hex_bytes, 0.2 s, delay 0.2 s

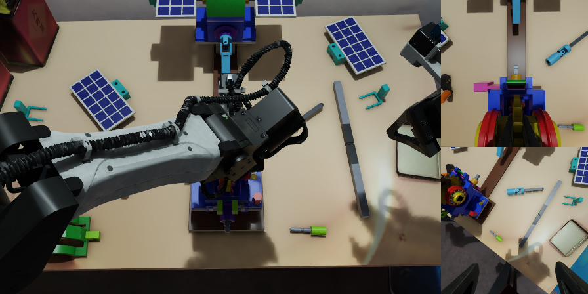R 271 548 291, -38 88 29, 80 16 58, 82. L 6 665 303, -3 88 48, 100 2 1, 10. Camera 856, -1 91 41, 100 1 0

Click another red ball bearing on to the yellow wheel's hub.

80080080080080080021280080080080380C804FFF
